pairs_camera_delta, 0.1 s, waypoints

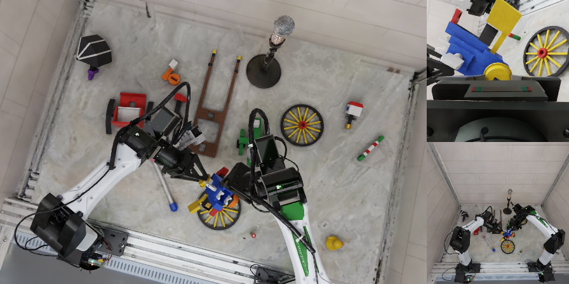R 41 113 904, -53 16 83, -75 -54 -38, 32. L -37 96 954, 75 55 37, -54 18 82, 35. Camera 1139, 0 -13 -99

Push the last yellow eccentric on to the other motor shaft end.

R: position x=+0 y=+0 z=+0 rotation rx=-0.4 ry=-0.2 rz=+0.0 grip=-13 | L: position x=+0 y=+1 z=-8 rotation rx=+1.2 ry=+1.1 rz=-0.1 grip=-12
